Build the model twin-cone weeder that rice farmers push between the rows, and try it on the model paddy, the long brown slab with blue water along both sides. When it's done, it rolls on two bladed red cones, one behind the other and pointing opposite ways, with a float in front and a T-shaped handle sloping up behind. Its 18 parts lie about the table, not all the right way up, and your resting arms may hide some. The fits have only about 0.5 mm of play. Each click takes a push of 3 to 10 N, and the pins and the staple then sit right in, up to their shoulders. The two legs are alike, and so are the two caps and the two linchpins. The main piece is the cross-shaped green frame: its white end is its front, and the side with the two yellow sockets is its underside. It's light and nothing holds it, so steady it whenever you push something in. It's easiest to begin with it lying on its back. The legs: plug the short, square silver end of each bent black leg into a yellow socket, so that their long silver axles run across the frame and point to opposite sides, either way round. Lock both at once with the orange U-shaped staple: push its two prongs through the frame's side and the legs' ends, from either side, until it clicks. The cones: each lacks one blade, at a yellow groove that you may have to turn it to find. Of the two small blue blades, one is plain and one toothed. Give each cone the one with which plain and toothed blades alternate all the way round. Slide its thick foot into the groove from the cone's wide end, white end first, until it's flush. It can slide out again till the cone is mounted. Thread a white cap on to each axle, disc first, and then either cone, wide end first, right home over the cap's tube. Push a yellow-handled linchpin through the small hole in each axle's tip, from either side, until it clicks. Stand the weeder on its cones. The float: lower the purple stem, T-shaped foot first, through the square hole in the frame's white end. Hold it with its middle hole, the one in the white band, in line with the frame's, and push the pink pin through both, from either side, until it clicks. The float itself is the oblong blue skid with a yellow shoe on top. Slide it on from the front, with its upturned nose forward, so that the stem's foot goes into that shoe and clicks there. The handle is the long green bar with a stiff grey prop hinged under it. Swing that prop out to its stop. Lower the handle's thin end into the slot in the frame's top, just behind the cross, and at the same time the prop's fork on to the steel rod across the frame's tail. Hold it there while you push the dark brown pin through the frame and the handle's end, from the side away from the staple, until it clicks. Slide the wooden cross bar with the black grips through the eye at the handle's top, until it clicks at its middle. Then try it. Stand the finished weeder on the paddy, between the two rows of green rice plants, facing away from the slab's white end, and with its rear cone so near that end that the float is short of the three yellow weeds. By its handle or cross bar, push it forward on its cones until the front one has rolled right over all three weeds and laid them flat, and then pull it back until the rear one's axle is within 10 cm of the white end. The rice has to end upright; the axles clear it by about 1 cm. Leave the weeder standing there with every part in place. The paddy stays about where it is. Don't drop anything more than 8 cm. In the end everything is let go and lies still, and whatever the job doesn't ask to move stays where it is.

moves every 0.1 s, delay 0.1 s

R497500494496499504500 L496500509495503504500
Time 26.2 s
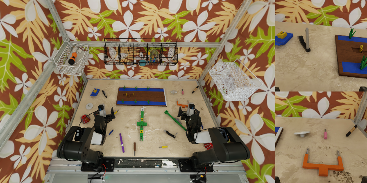C551 R594694368513519597599490488093 L442695365495521598600493507093

R493500488491498509500 L492501519490505507500
R490499484488497513500 L489498528486508510468
R488504482485496515500 L491497532484511511468
R486513483480496516500 L493504528481513510460
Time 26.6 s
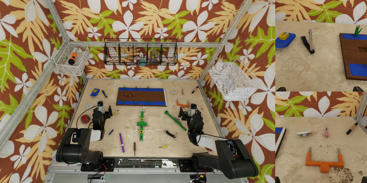C551 R593690364511525596599498490093 L437693372496529596600501504062

R485516482478497516500 L494510525480514509467
R485513481478498516479 L495513524479515508478
R484512479479498516479 L495515524479515507494
R483511476477500517460 L495513524480515505500
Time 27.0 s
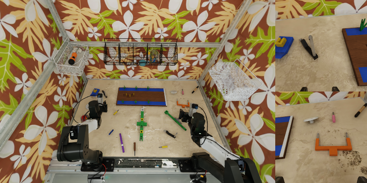C551 R590692359504542591599510491072 L433694382503545589599509493029

R482510473476500518460 L494510523481515504500
R481507471475502518471 L494509523482515502500
R482506469474504517491 L493508522483515501500
R482507468473505516500 L494509521484516500500
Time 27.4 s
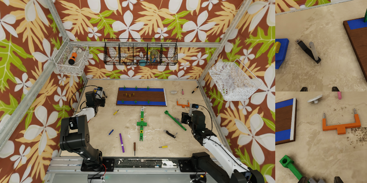C551 R585693353497561579596523486030 L430695392511558580597510480029

R483507467473506515500 L494508521485516498500
R485506466473508514500 L494507521486515497500
R484507466472509512500 L495506520486515495500
R485506466472511511500 L499505510490512496500
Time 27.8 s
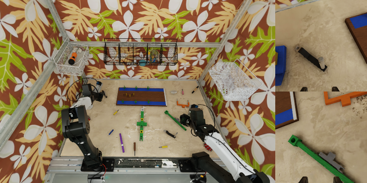C551 R580694345493577563592530474030 L425696402521568571594505467029

R486504466472512510500 L503505501493508496500
R487503465473513508500 L506505493495505497500
R487502465473514506500 L505502496497504498500
R487501465473515504500 L503500499499503498500
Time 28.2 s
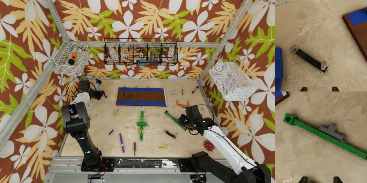C551 R575695337491590542586529458030 L426697402526571565593501462029

R489501465473516503500 L502499501
R491500466475516501500 L501498502
R493499468478515499500 L501498502
R494498472481514498500 L501498502
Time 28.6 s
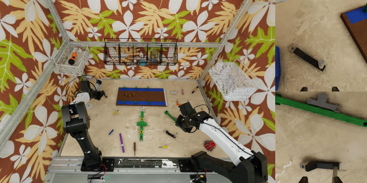C551 R570695330493597522580518442030 L426697401527571565592501461029

R497497479487511499500 L500498502
R499497482489509498500 L501498502
R499497483490508498500 L500498503
R497497484489507498500 L499498503
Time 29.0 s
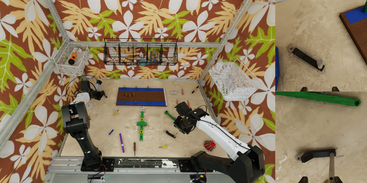C551 R569695326496599512574511434030 L426697401527571565592500461029

R497496484490507498500 L499498503
R497496484490507497500 L499497503
R498496485490506497500 L499497503
R499496488492505498500 L499497503
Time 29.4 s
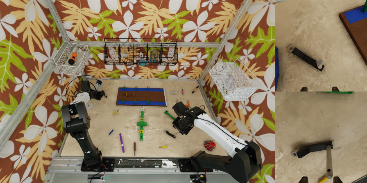C551 R567695323498600504570505429030 L426698401527571564592500461029

R501496490494503498500 L499497503
R502495491496502498500 L499497503
R502495492497501498500 L499498503
R502495493497501499500
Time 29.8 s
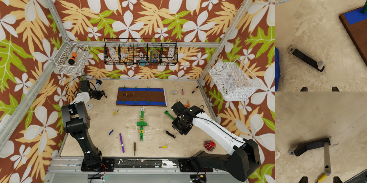C551 R567695322498600503569503428030 L426697402528571565592500460029

R502496494497501499500
R502495494497500499500
R502495494497500499500
R502495494497500498500
R502496494498500498500
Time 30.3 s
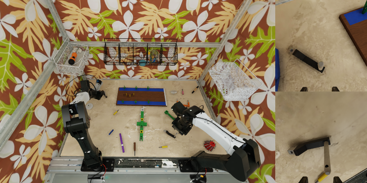C551 R567695322498600502569503428030 L426697402528571565592500460029

R502496494498501498500
R502496494497501498500
R503496494497501498500
R503496494498500498500
R503496494498500498500
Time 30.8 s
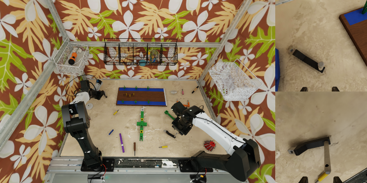C551 R567695322498600502569503427030 L426697402528571565592500460029

R503496494497500498500
R503496494497500498500
R503496494498500498500
R503496494
R503496494498500498500
R503496494497500498500
R503496494498500498500
R502496495
R502496496
R502496496
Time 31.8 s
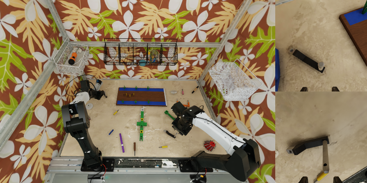C551 R567695322499600501569502428030 L426697402528571565592500460029

R502496497
R502496497
R502496497 L503508506
R502496497 L505516512
R502496497 L507521516
R502497497 L507519517501500501500
R502498498 L508512516
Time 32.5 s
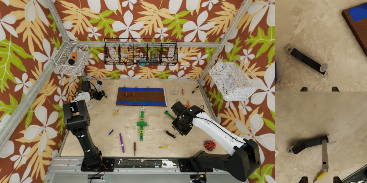C551 R567694321499600501569501428030 L427705404530573562591498459029

R502499499 L506502514503500502500
L504501513503499501500
L503502512503499501500
L504505511
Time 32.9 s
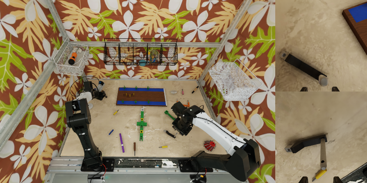C551 R567694321499600500569501428030 L427706407530572563591499459029

L504505508
L504504509
L504503510
L504503510502498501500
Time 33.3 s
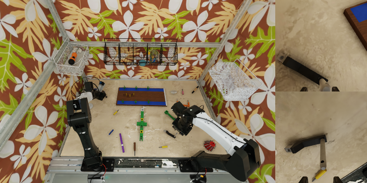C551 R567694321500600500569501428030 L428708408530572563591499458029

L505503508
L504501507
L503499506
L502499505
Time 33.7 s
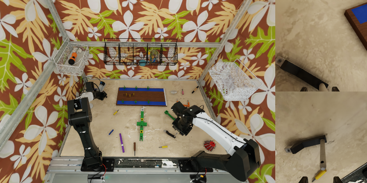C551 R567694321500600501569501428030 L429709409530572563591499458029

L502499505
L502499505
L502499505
L502499504
L502499504
L502499504
L502499504
L502499504
L502499504
L502499504
L501500502
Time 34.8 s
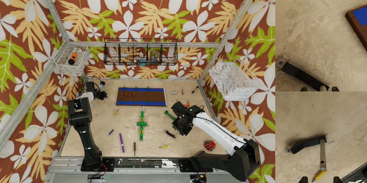C551 R567694321500600501569501428030 L429709410529571564591500459029

hold
hold
hold
hold
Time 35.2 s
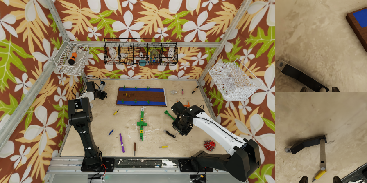C551 R567694321500600501569501428030 L429709411528571565592500460029

R500511500
R500521500
R500529500
R500531500
R499527502
R498519504
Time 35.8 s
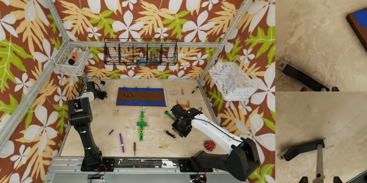C551 R568701320500600500569500428030 L429709411528571565592500460029

R498517503
R499516502
R500518500
R501515499
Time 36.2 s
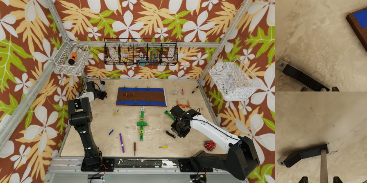C551 R567704321500600501569501428030 L429709411528571565592500460029

R500515499
R500515499
R501517498
R501515498
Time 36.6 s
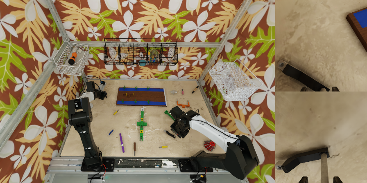C551 R567707321499600501569501427030 L429709411528571565592500460029

R501511499
R500509499
R501508498
R501508497
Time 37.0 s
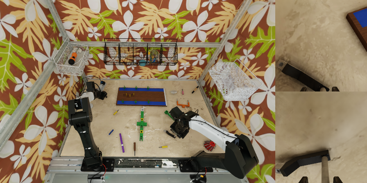C551 R567708322499600502569502427030 L429709410528571565592500460029

R502508497
R502508497
R502508497
R502508497
R502508496
R502508496
R502506497
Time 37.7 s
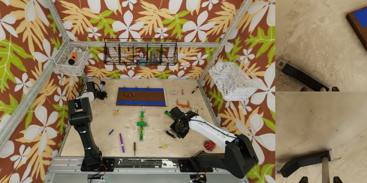C551 R567709321499600501569501427030 L429709410528571564592500460029

R501505498
R501505498
R501505498
R501505498
R501505498
R501504498
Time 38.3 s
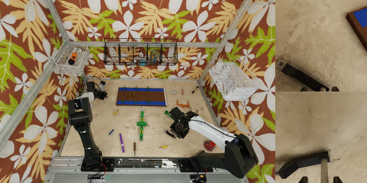C551 R567709321500600501569501427030 L429709410528571564592500460029

R500502499
hold
hold
hold
R500500499499499500471 L500500500500500500471
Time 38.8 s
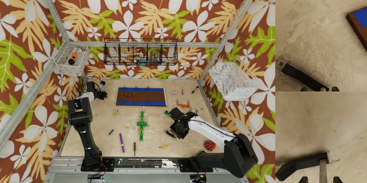C551 R567710321500600501569501427030 L429709410528571564592500460029

R500500499499499500471 L500500500500500500471
R500500499499500500489 L500500500500500500489
R500500500499500500493 L500500500500500500492
R500500499499499500493 L500500500500500500492
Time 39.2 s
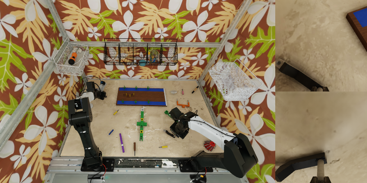C551 R567710321500600501569501427008 L429709410528571564592500460008

R500500500499499500493 L500500500500500500492
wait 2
R500488499 L500488500
R500476499 L500476499
R497472501501494503493 L510471489499497497492
R493473504503489506493 L519467480497494493492
R491480503503484507493 L527466471497492490492
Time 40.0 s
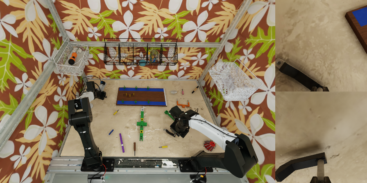C551 R567705322499600501571501430008 L431708408529572563592496462008

R488485503503481509493 L530468468498490488492
R487487505504483509493 L524474473498490489492
R486487507505482510493 L523476475499489488492
R485486509507482510493 L523475477500488488492
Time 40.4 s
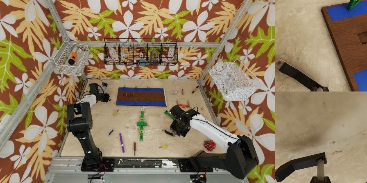C551 R565704321495600500581504442008 L441704397532573560594484470008

R486486510507484510493 L520475479501489489492
R485486511508484511493 L522472480501489488492
R484486512509483511493 L523471480501488487492
R485486512509484511493 L521474481501489488492
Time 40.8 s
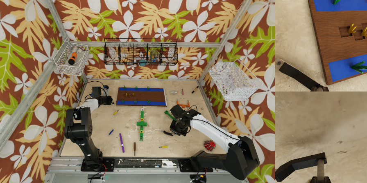C551 R563703322489599501588510454008 L449702388535572559594471480008

R484486512509483511493 L523475479501489488492
R484486512509482511493 L523476479500488487492
R484486511509484510493 L521477480500489488492
R484486511510483510493 L522476480500489487492
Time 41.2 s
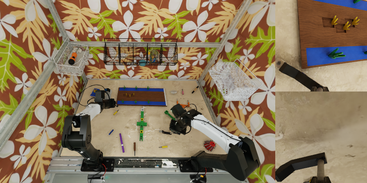C551 R560703324483598503593517468008 L458699378538571559591460490008

R483485512511482511493 L523476478500488486492
R484485511510484511493 L521479480500489487492
R484486511511483511493 L522478479499488486492
R483486511511482511493 L522478479499487485492
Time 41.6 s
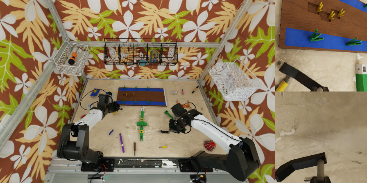C551 R558702325477597505596524483008 L466697370542569559586449500008

R484486510511483510493 L520480480499488486492
R484487510511483510493 L521479479498488485492
R484487510512482510493 L522479478498488484492
R485487510511484510493 L520481480498489485492
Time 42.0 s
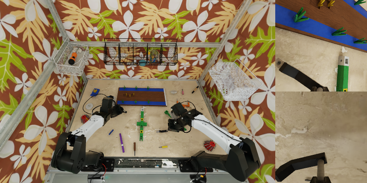C551 R555700327471595508596529499008 L475694361546567559578438510008

R485487509512483510493 L521481478497488484492
R484487509512482511493 L522480479496487484492
R485488508512483510493 L520482480497488485492
R484487509513483510493 L521481479496488484492
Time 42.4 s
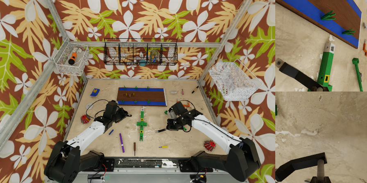C551 R552700329465593510593534515008 L484692351551563558567428519008

R483486509514482511493 L520483478494487483492
R484486509513484510493 L518483481495488484492
R483485510514482511493 L517483481495487484492
R481484510516480511493 L518484481494487483492
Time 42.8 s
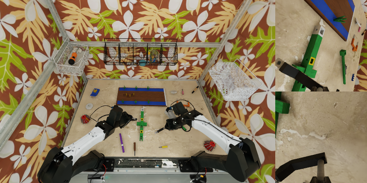C551 R550699330459591511588536530008 L492690343555561557555422530008

R480485511517477512493 L521483478493487482492
R479484511519476512493 L522481478492487481492
R479484512520476512493 L522481479491486480492
R479484512520476511493 L522483479491486479492
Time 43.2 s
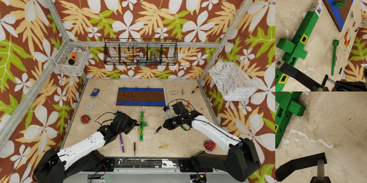C551 R546698332451586514578536551008 L501688333561558554541419541008

R478484512521476511493 L513494488494487484492
R478484512521476511493 L505503498498489489492
R478485511521476511493 L498500506501491493492
R478485511521476511493 L499494509502493495492
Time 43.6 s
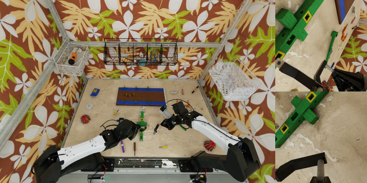C551 R542697335443581516564531571008 L505692328562557554530419550008

R479485511522476511493 L500487508504495495492
R479484511522476511493 L501486507504497496492
R479484511523476511493 L500487506504498497492
R479483511524476511493 L500488505503498497492
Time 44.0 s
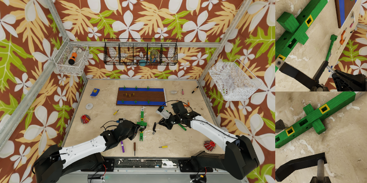C551 R538696337436575517547521586008 L505691328562556556528418551008

R479483510524477511493 L500489505503498497492
R479483510525477511493 L500489505503498497492
R479482510525477511493 L500489505503498497492
R479482510525477511493 L500489505503498497492
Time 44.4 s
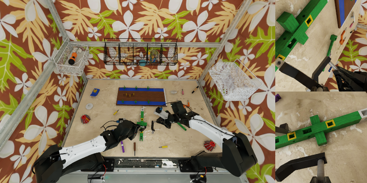C551 R534695340429569517528505596008 L505691328562556556528418551008

R479481509526478511493 L500489505503498497492
R480481509526478511493 L500490505503498498492
R480480508527478510493 L499490504503498498492
R480481508527478510493 L499490504503498498492
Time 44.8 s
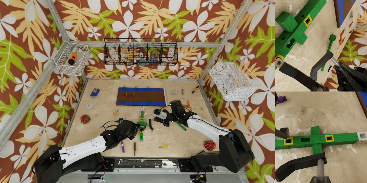C551 R530694342423562517511487599008 L505691329562555556527418550008

R480480507528479510493 L499490504503499498492
R480479507528479511493 L500490504503499498492
R480480507528479511493 L500491503503499498492
R481481506528479510493 L500490503503499498492
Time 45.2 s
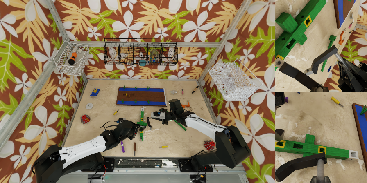C551 R526692345418554517496466594008 L505691329561555557527418550008

R481481505528480510493 L500491503503499498492
R482479505528481510493 L500491504503499498492
R482478505528481510493 L500491504503499498492
R482479504527481510493 L500491503502499498492
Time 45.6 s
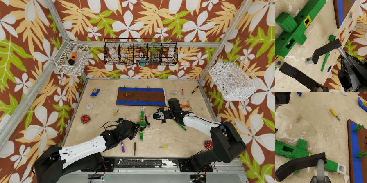C551 R523692348413548515485446583008 L505690329562555557527418550008

R481478504527481510493 L499491503502499498492
R481476504528482510493 L499491503502499498492
R480474505529482510493 L500491503502499498492
R480472505530482511493 L500491502
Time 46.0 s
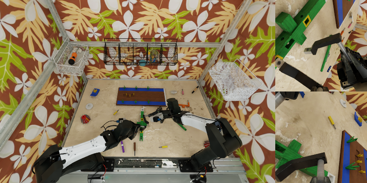C551 R520692349410542513477431569008 L505690329562555557527418550008

R479472506530482511493 L500491502
R480473505530482511493 L500491503502499498492
R480474504530482511493 L500491503502499498492
R481475503530483511493 L500491503502499498492
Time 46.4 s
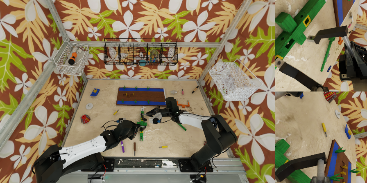C551 R516691351407536510474417549008 L505690329562555557527418550008

R485479501524486509493 L500491503502499498492
R488483500517489508493 L500491503502499498492
R491486499512492507493 L500492502
R492488499509493506493 L500492502
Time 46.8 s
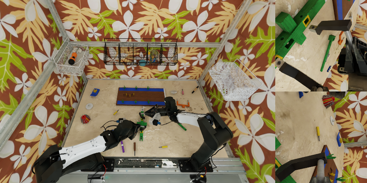C551 R514691352405531508473410535008 L505690329562554557526417550008

R492491498508494506493 L500494502
R493491497506494505493 L500495502
R493490496505494505493 L501496502
R494489495505494505493 L501495502
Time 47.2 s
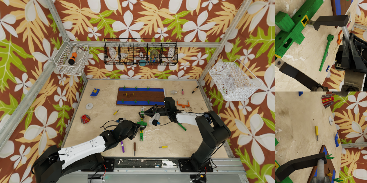C551 R513692353405530508474409533008 L505689329562554557526417550008

R494488495505494505493 L501495502
R495489495504494505493 L500495502
R495489494504494504493 L500496502
R495489494504494504493 L501496502
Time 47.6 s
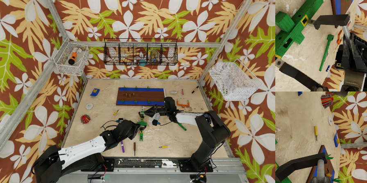C551 R513691353405530508474409532008 L505689329562554557526417550008

R495489494504494504493 L501495502
R495489494503495504493 L501495502
R495489494503495504493 L500496502
R495489494503495504493 L500496502
R495489494503495504493 L500496502
R495489495503495504493 L501495502
R495489495503495504493 L501495502
